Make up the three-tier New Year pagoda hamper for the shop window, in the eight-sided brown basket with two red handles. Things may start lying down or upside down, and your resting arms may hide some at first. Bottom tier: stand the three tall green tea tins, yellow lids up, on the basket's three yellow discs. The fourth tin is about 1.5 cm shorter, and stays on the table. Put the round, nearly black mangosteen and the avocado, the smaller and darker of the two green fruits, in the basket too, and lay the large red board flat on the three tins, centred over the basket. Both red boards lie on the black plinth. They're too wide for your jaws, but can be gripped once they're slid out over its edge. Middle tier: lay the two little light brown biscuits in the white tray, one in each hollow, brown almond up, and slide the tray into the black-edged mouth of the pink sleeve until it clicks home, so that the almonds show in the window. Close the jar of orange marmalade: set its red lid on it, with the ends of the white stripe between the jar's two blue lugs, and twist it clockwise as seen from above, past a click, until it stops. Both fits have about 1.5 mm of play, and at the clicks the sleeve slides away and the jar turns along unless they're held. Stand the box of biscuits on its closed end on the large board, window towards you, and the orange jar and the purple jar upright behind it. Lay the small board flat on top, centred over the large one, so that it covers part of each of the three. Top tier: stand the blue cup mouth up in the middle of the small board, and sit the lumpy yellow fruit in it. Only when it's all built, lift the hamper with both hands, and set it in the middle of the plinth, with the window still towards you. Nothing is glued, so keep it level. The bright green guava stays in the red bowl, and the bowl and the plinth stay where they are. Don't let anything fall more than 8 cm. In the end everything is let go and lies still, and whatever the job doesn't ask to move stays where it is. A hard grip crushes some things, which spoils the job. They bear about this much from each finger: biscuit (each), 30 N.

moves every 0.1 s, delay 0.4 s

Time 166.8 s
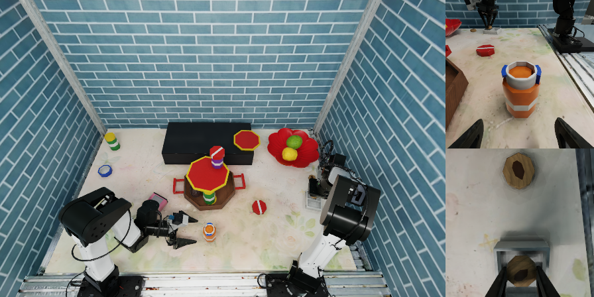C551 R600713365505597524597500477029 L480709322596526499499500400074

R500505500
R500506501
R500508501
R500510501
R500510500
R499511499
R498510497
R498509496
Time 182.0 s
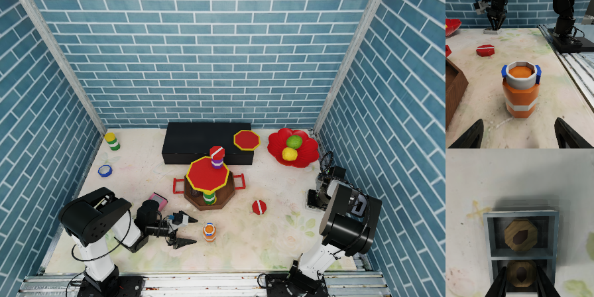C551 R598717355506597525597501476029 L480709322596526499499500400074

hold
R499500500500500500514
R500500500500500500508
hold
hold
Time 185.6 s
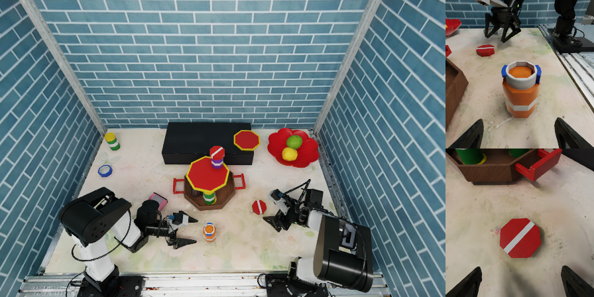C551 R551712344438563547562502578083 L480709322596526499499500400074

R495496500
R496496500
R497496500
R498497500
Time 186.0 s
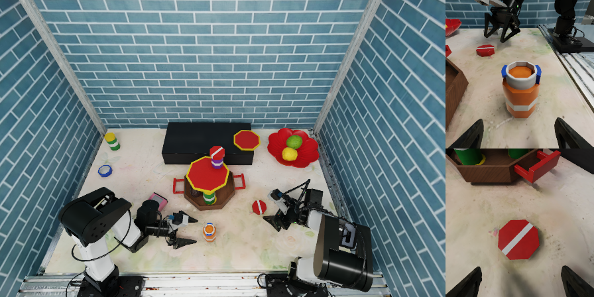C551 R551712345439563548562501578083 L480709322596526499499500400074

R499497500
R499498501
hold
hold
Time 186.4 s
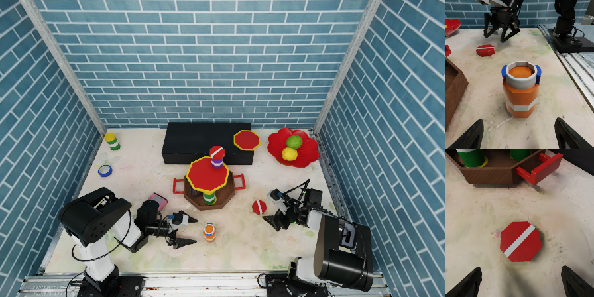C551 R550711345437562547561501579083 L480709322596526499499500400074

hold
R500503514503504496500 L511499505501498500500
R499507526505507494500 L522498510502495499500
R495514526504506494500 L528503508502496500500
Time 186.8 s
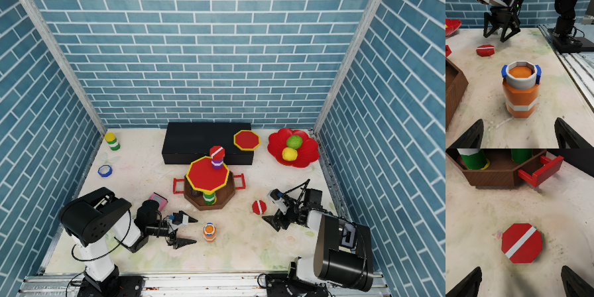C551 R549711345437561547561502579083 L480709322596526499499500400074

R494522520501506495500 L528509507500496500500
R493522512500504497500 L522510505499498500500
R492518508500502498500 L519508503
R494512504500501500500 L514503504500499499500
R495509501499501500500 L511501503
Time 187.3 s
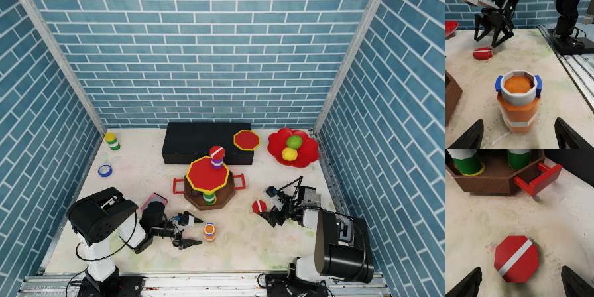C551 R546712350437561549561499579083 L486709322596527499499501400074

R499507500 L507500504
R500507499 L504501504
R502507499 L503502504
R502507498 L503502504
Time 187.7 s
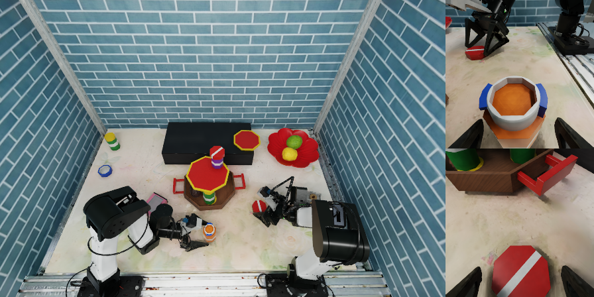C551 R542717351436561547560501580083 L491712321596527498498500400074

R502507498 L502502504
R503507498 L503502504
R503506498499501498461 L502501503500500500460
R503504500500501498461 L501500502500500500460
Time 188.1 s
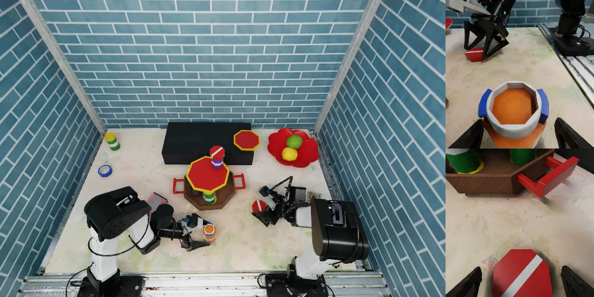C551 R541717352436560547560501580083 L492711321596527498498500400074

R503502501500501499479 L501500501500500500479
R502502501500501499488 L500500500500500500488
R502502500500501499488 L500500500500500500488
R502502500500501499488 L500500500500501500488
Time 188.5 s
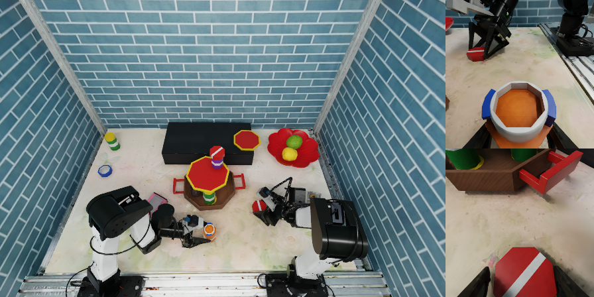C551 R541718351436561547560502580065 L492712322596527499499500400055

R502493501
R502484502
R502482501499500499490
R500480501
